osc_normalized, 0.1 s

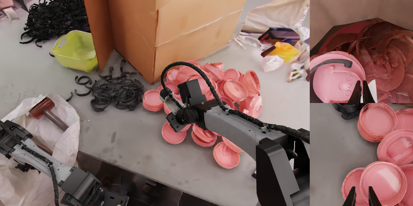R 325 54 104, 35 46 -81, 84 -54 5, 21. L 83 658 -311, 4 25 -97, 98 -21 -1, 6. Camera -109 -8 717, 61 18 -77, 29 -96 0

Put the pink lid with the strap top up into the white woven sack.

[0.000, 0.000, 0.000, 0.000, 0.000, 0.000, 0.53, -0.001, -0.005, 0.003, -0.004, -0.002, 0.001, 1.00]
